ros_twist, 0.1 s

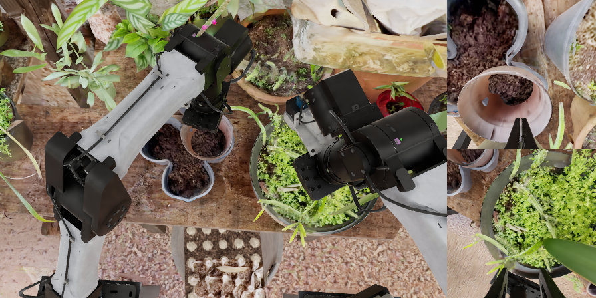R 232 -151 221, 17 9 -98, 50 -86 1, 36. L 364 41 122, 3 1 -100, 97 -25 3, 3. Camera 51 -7 797, 35 2 -94, 5 -100 0

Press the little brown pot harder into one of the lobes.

right_twist: {linear: {x: 0.000, y: 0.000, z: 0.000}, angular: {x: 0.00, y: 0.00, z: 0.00}}
right_gripper: {position: 0.036}
left_twist: {linear: {x: -0.012, y: 0.007, z: -0.173}, angular: {x: 0.05, y: 0.05, z: 0.02}}
left_gripper: {position: 0.000}
